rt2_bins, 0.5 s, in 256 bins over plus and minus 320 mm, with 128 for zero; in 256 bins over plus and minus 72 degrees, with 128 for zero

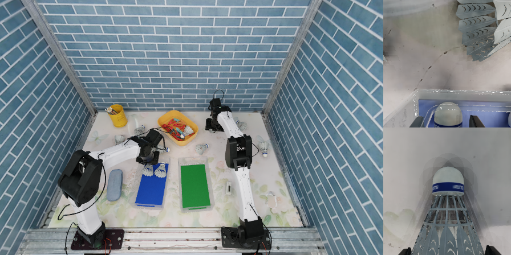R 575 -214 32, 33 2 -94, -8 -100 -5, 63. L 350 137 46, 30 6 -95, -8 -99 -9, 38. Camera -121 -67 881, 64 -1 -77, 0 -100 1

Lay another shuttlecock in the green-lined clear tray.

0 128 129 130 128 128 128 91 128 129 150 128 129 128 123
